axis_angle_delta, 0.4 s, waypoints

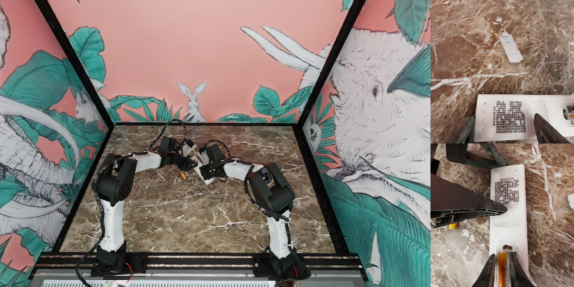R 391 1 34, 33 47 -81, 58 -79 -22, 18. L 460 64 26, 36 -65 -67, -77 -61 17, 67. Camera -119 -57 880, 63 0 -77, 1 -100 0

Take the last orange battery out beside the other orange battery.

right rotation: -0.62 -0.63 0.47 0.3; gripper: 1.3
left position: 0.0 -0.1 0.0; rotation: -0.50 -0.31 -0.81 0.2; gripper: 6.6
